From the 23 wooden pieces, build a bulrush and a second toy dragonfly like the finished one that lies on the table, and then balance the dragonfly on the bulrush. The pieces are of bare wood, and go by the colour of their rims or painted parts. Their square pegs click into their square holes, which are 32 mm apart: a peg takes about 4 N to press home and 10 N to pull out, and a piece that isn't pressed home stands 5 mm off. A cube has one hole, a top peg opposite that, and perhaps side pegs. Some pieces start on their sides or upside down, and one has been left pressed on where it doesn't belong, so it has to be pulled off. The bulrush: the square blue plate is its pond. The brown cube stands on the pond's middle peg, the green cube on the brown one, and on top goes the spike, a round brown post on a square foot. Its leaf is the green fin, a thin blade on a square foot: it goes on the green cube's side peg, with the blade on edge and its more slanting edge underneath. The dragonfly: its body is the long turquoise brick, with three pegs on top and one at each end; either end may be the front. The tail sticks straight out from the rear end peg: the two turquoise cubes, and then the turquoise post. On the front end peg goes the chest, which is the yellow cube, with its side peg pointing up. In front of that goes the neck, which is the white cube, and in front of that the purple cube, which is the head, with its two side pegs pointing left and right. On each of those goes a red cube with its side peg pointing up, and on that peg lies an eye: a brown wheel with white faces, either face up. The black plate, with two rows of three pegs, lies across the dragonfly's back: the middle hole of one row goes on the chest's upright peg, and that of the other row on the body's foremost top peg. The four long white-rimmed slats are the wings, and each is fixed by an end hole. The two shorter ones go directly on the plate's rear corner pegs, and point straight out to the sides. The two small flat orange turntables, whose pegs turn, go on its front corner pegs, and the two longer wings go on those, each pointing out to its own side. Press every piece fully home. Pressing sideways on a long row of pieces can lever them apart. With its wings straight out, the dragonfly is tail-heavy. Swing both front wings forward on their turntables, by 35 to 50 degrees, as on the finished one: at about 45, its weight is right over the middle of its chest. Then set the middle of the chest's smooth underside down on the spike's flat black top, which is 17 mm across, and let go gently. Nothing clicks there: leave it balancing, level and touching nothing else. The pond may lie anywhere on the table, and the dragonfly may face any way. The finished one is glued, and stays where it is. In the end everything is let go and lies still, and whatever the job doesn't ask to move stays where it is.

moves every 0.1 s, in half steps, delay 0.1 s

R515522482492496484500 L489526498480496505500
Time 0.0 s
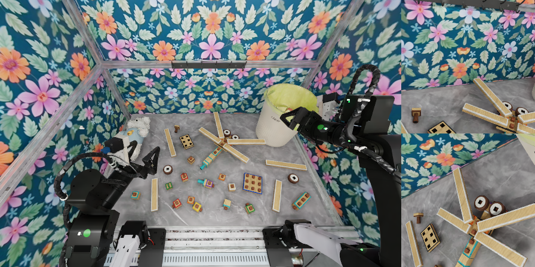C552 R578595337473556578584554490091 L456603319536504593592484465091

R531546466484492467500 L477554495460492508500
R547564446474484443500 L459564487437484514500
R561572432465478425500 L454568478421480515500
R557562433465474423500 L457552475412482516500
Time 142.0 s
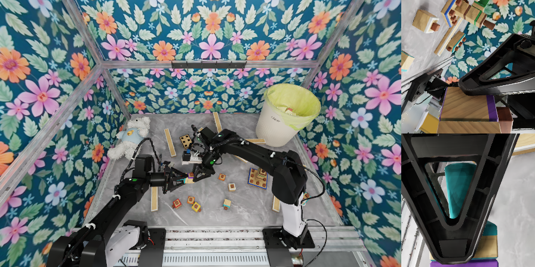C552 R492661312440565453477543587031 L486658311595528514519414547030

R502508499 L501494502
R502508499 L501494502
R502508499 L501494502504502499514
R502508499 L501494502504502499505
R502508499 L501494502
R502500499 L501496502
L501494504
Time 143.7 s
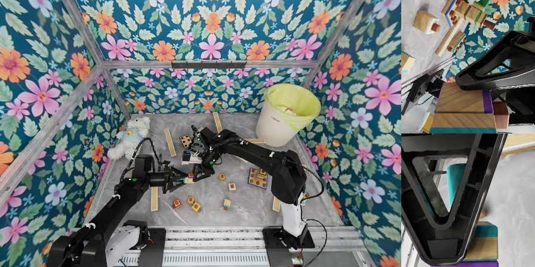C552 R492662312441565453478543587031 L486658311595529514519413546036

R503500497 L501494497
R503500497 L501494497
R503500497 L501494497
R503500497 L501494497
R503500497 L501494497
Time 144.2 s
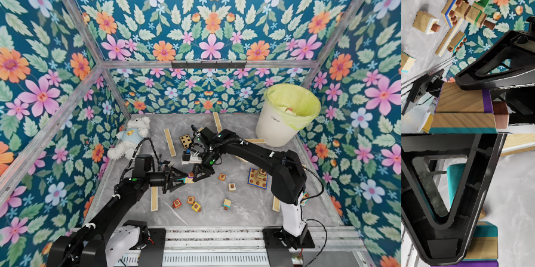C552 R492662312440565453478543587031 L486658311595529514520413546036

R503500497 L502494499
R503502497 L502494499
R503502497 L502494499
R503502497 L502496499
R503502497 L502496499
R503502497 L502496499
R503502497 L502496499
R503502497 L500496500
R503502497 L500496500
R503502497
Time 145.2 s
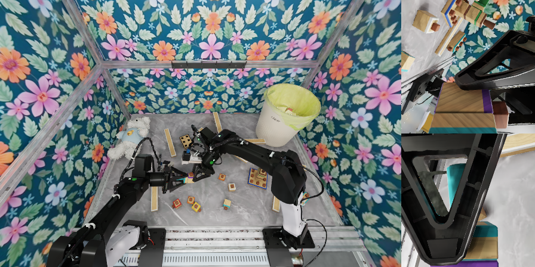C552 R492662312440565453478544587031 L486658311595529514519413546036

R503502497
R503502497
R503502497 L499498503
R503504497 L496498506503500501500
R503504497 L494498508
R505504496 L493498509504498501500
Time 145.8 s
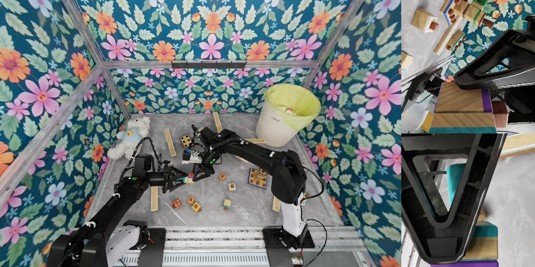C552 R491662312440564453478544587031 L486658311595528513519413546036

R504504494 L494498506
R506506492 L495500504
R507506491501496496490 L497500503
R507506491501496496490 L497500503
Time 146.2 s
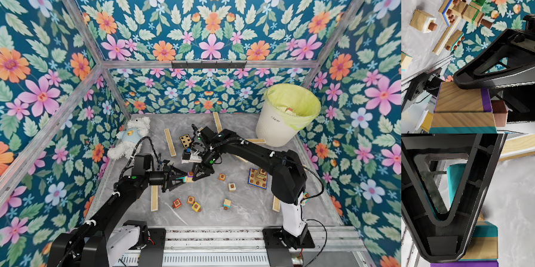C552 R491661313439564453478543587031 L485657312595528513519413546036

R507506491500496494490 L497500503
R507506491501496496490 L497500503
R507506491500496494490 L497500503
R509508490500496494490 L499502503
R509508490500496494490 L499502503
R509508490500496494490 L499502503
R509508490500496494490 L499502503
R509508490500496494490 L499504503
R509508490500496494490 L499504503
R509510490500496494490 L499504503
R509510490500496494490 L499504503501498504508
R509510490500496494490 L499504503501498504508
R509510488500496494490 L499510503
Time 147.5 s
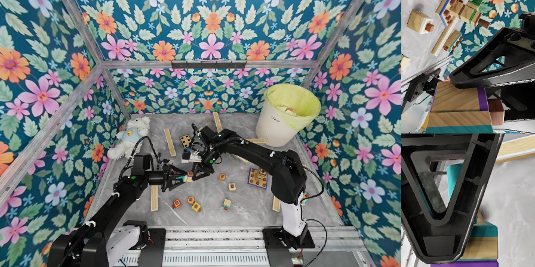C552 R491661313438563453478543588031 L485656312595527514518412543042

R511510488500496494490 L499518503
R511510488500496494490 L497520503495498504500
R511510488500496494490 L497524503495498504500
R511510488500496494490 L497524503495498504500
R511508488500496494490 L496522501492498503500
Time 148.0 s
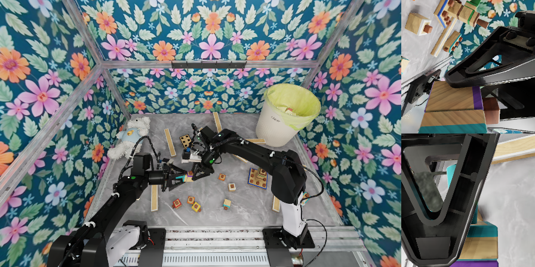C552 R491661313438564454478542588031 L485656313595527515518411542044

R510508486500496494490 L496522501492498503500
R510508486498496494490 L496522501492498503500
R510508486498496494490 L496522499492498503500
R509506484498496494490 L497518499491498503500
